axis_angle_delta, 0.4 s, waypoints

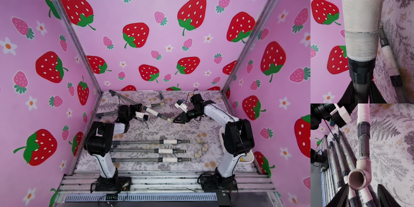R 341 -83 150, -1 81 -58, 68 -42 -60, 47. L 478 165 132, 83 -50 -25, -21 14 -97, 22. Camera -133 45 894, 64 1 -77, -1 -100 -2

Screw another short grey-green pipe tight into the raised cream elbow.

right position: 0.1 -0.3 0.6; rotation: 0.00 -1.00 -0.04 1.6; gripper: 4.8
left position: 0.0 0.0 -0.1; rotation: -0.29 0.95 0.07 0.5; gripper: 0.0
